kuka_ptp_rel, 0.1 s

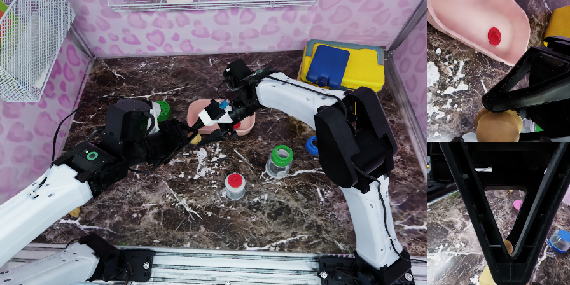R joints 34 131 102 -47 -75 -90, 298 89 149, -48 84 -25, 81 54 23, 36. L joints -29 65 43 -19 12 -60, 280 110 173, 53 -53 -66, 22 -66 72, 51. Camera -4 -8 699, 46 9 -88, 4 -100 -8

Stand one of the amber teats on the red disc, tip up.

R: GRIP(30.1)
L: PTP_REL {A1 -0.08, A2 0.22, A3 -0.02, A4 0.25, A5 -0.08, A6 -0.07}
L: GRIP(52.3)
